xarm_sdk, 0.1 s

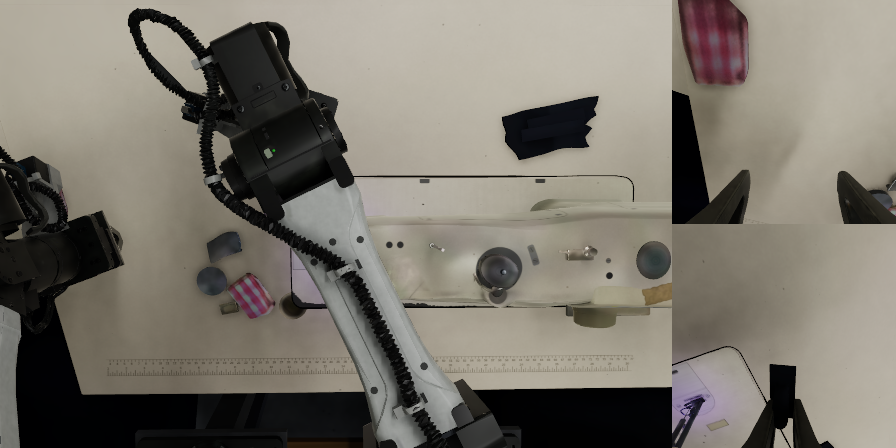R 441 36 115, 18 0 -98, 94 -28 17, 13. L 303 302 61, 3 0 -100, 35 -94 1, 62. Camera 371 4 741, -6 -2 -100, 0 -100 2
right.set_servo_cartesian([441.0, 36.1, 114.7, 170.2, -2.9, 73.7])
right.set_gripper_position(117)
left.set_servo_cartesian([303.2, 301.9, 61.5, 179.7, -1.4, 20.3])
left.set_gripper_position(559)

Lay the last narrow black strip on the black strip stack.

right.set_servo_cartesian([458.1, -3.7, 131.2, 168.9, -4.1, 78.8])
right.set_gripper_position(80)
left.set_servo_cartesian([306.4, 290.8, 73.4, 180.1, -5.9, 21.8])
left.set_gripper_position(565)
